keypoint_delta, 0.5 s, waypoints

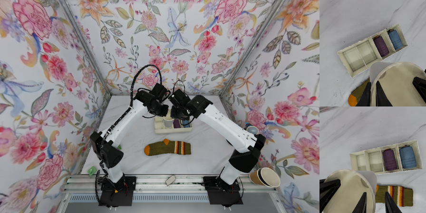R 100 539 382, -13 87 48, 98 19 -9, 28. L 22 551 402, 36 88 31, 89 -22 -40, 8. Camera 797, 0 77 64, 100 0 0

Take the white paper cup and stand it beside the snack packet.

R559462445458472524518495523 L488499497496500506504498502
